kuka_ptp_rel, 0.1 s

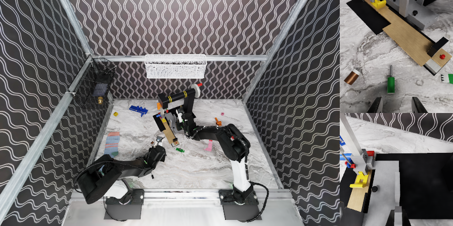R joints 36 122 71 20 8 6, 473 7 76, 77 38 -51, 43 -90 -1, 6. L joints -47 80 19 19 -24 -21, 266 124 52, 77 -20 -61, -25 -97 2, 36. Camera -125 62 900, 63 0 -78, 0 -100 0

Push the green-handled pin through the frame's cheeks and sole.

R: GRIP(0.0)
L: PTP_REL {A1 0.12, A2 -0.04, A3 -0.01, A4 0.06, A5 0.14, A6 0.18}
L: GRIP(35.9)
